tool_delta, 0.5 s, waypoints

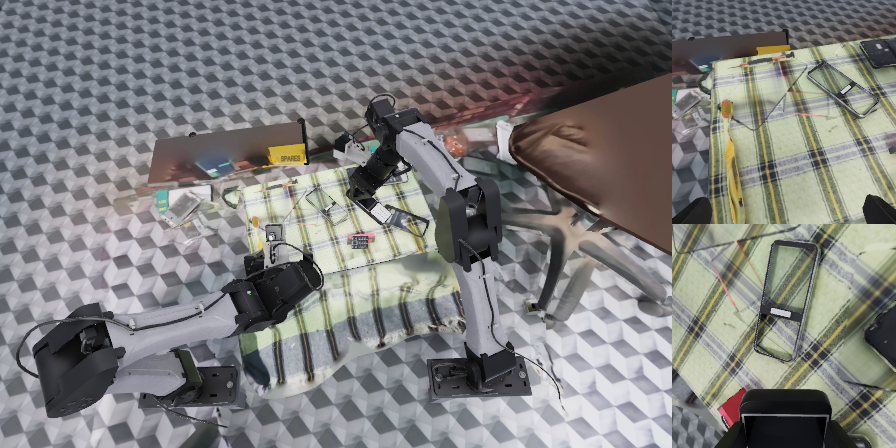R 41 846 530, -42 91 -6, 54 30 78, 46. L -131 819 354, -2 55 84, 100 0 3, 91. Camera 950, -2 89 46, 100 2 0

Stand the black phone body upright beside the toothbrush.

R567449491524519518485 L506500498499500497461
